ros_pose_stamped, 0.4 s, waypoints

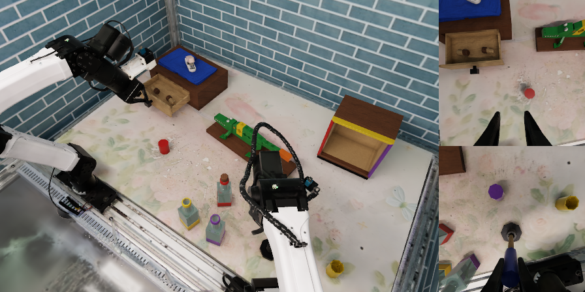R 152 -244 150, 31 -8 -95, -25 -97 0, 17. L 253 267 214, 51 -9 -85, -19 -98 0, 30. Camera -164 -296 817, 51 35 -78, 57 -82 0
right_pose: {position: {x: 0.1519, y: -0.2436, z: 0.1503}, orientation: {x: 0.979, y: -0.122, z: 0.159, w: 0.022}}
right_gripper: {position: 0.0172}
left_pose: {position: {x: 0.2533, y: 0.2669, z: 0.2136}, orientation: {x: 0.959, y: -0.090, z: 0.268, w: 0.023}}
left_gripper: {position: 0.0299}

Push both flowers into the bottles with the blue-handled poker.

right_pose: {position: {x: 0.1531, y: -0.2428, z: 0.1435}, orientation: {x: 0.979, y: -0.122, z: 0.163, w: 0.018}}
right_gripper: {position: 0.0027}
left_pose: {position: {x: 0.2532, y: 0.2669, z: 0.2134}, orientation: {x: 0.959, y: -0.091, z: 0.268, w: 0.024}}
left_gripper: {position: 0.0304}
